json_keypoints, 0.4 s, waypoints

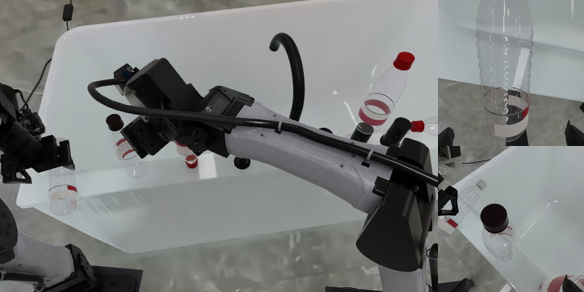R 277 192 811, 46 62 -64, 81 -59 1, 74. L 227 436 679, 7 2 -100, 41 -91 1, 92. Camera -84 -4 1285, 56 8 -83, 9 -100 -4
{"right": {"points": [222.1, 117.8, 886.9, 238.9, 220.1, 810.2, 315.1, 164.7, 810.9]}, "left": {"points": [218.1, 433.9, 799.0, 249.8, 385.4, 679.9, 204.0, 487.4, 678.7]}}

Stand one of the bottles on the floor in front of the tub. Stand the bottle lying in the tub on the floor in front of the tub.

{"right": {"points": [223.8, 136.9, 885.2, 237.0, 242.9, 813.4, 315.4, 192.0, 813.4]}, "left": {"points": [217.6, 434.3, 797.4, 249.0, 386.1, 678.1, 202.7, 487.9, 677.2]}}
